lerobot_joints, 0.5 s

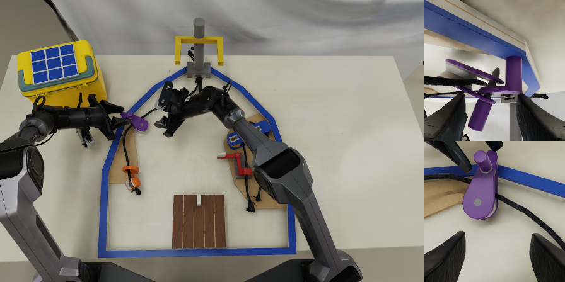R joints 30 146 -123 46 48 -65, 457 122 75, 15 69 -71, 96 -28 -6, 54. L joints 14 128 -77 -69 56 -59, 465 245 63, 39 -70 -59, 86 50 -2, 42. Camera 9 14 857, 42 -5 -90, -2 -100 5
{"right_j1.pos": 29.8, "right_j2.pos": 145.6, "right_j3.pos": -123.2, "right_j4.pos": 46.3, "right_j5.pos": 47.5, "right_j6.pos": -65.0, "right_grip.pos": 54, "left_j1.pos": 14.4, "left_j2.pos": 127.7, "left_j3.pos": -76.8, "left_j4.pos": -68.7, "left_j5.pos": 56.3, "left_j6.pos": -59.3, "left_grip.pos": 43}

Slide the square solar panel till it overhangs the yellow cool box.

{"right_j1.pos": 24.4, "right_j2.pos": 136.7, "right_j3.pos": -113.0, "right_j4.pos": 42.4, "right_j5.pos": 46.5, "right_j6.pos": -59.5, "right_grip.pos": 55, "left_j1.pos": 17.1, "left_j2.pos": 119.1, "left_j3.pos": -80.0, "left_j4.pos": -62.3, "left_j5.pos": 61.9, "left_j6.pos": -69.1, "left_grip.pos": 38}
